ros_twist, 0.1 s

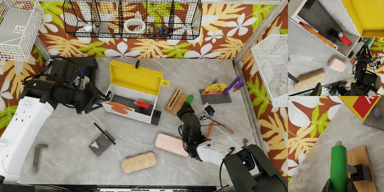R 399 -218 89, 92 -14 -36, -37 -59 -72, 24. L 344 151 238, 22 -59 -78, 40 -68 62, 38. Camera 66 -2 834, 46 -1 -89, 1 -100 1

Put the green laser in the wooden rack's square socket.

right_twist: {linear: {x: 0.001, y: -0.004, z: 0.002}, angular: {x: 0.00, y: 0.00, z: 0.00}}
right_gripper: {position: 0.000}
left_twist: {linear: {x: 0.000, y: 0.000, z: 0.000}, angular: {x: 0.00, y: 0.00, z: 0.00}}
left_gripper: {position: 0.038}
